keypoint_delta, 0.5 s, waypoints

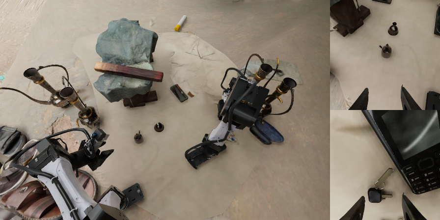R 326 801 397, 0 99 -11, 100 0 -9, 51. L -233 644 177, 49 70 52, 74 -2 -67, 44. Camera 823, 0 88 48, 100 0 0

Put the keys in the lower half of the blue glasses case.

R498513496489497494497500491 L500500499503501497497501504
